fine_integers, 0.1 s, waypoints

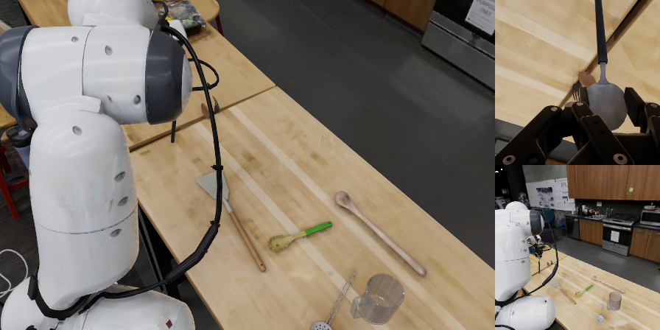R 491 484 192, 33 8 -94, -29 96 -2, 43. Camera -12 -292 919, 46 47 -75, 71 -71 0
49052,48367,19201,-4220,27607,430,4292

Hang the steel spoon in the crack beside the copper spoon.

47725,52510,19358,935,25148,-341,336
